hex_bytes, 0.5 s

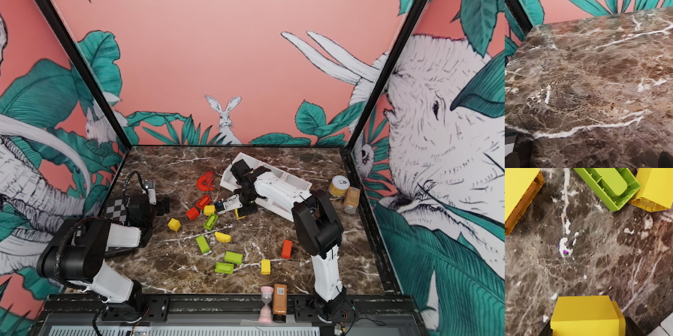R -44 802 439, -31 95 3, -34 -13 93, 42. L -397 805 504, -21 42 88, 97 20 14, 91. Camera 887, 1 77 63, 100 -1 0

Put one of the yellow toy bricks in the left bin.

6ECADA6CA61E789A21FFF800800800800800800000
